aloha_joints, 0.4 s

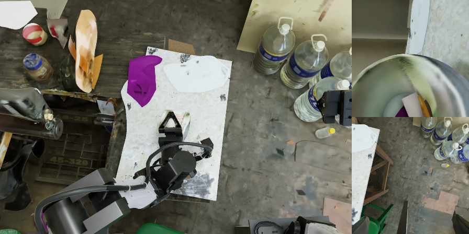R joints -13 77 99 -85 -5 -11, 273 -354 330, 48 -2 -88, -1 -100 1, 92. L joints -60 116 44 44 -52 63, 332 7 81, 96 -8 -28, -29 -7 -96, 81. Camera 51 3 915, 34 -1 -94, -5 -100 -1
[-1.042, 2.032, 0.771, 0.777, -0.899, 1.092, 0.88, -0.220, 1.340, 1.729, -1.477, -0.083, -0.187, 1.00]

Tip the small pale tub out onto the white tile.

[-1.017, 2.043, 0.791, 0.833, -0.879, 1.638, 0.82, -0.220, 1.340, 1.729, -1.477, -0.083, -0.187, 1.00]
